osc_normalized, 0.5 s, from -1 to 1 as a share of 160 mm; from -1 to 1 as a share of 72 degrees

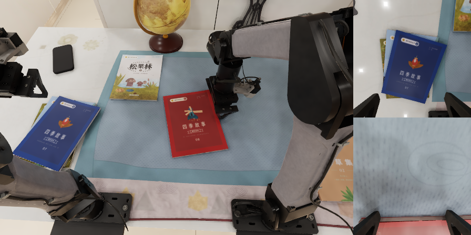R 328 -114 13, -1 1 -100, -98 -18 1, 92. L 233 399 177, 25 -1 -97, 0 -100 1, 91. Camera -45 -5 545, 51 5 -86, 5 -100 -2

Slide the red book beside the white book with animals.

[-0.013, -0.020, 0.136, 0.004, -0.001, 0.013, -1.00, 0.000, 0.000, 0.000, 0.000, 0.000, 0.000, -1.00]
